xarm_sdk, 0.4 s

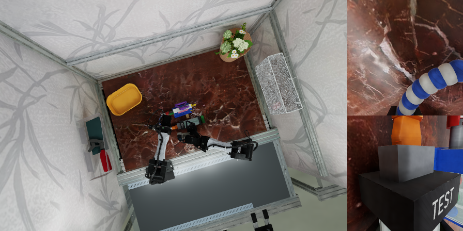R 258 20 43, 71 20 -67, 69 0 73, 54. L 270 185 39, 3 2 -100, 90 -44 1, 15. Camera 285 116 1378, 5 -1 -100, -27 -96 0
right.set_servo_cartesian([258.4, 20.3, 43.0, 132.8, -7.6, 98.3])
right.set_gripper_position(493)
left.set_servo_cartesian([270.3, 185.2, 38.8, 179.2, -1.9, 63.6])
left.set_gripper_position(136)

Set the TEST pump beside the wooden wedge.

right.set_servo_cartesian([257.5, 31.2, 43.4, 133.2, -7.6, 98.3])
right.set_gripper_position(372)
left.set_servo_cartesian([271.5, 185.5, 38.9, 178.9, -2.2, 63.5])
left.set_gripper_position(0)
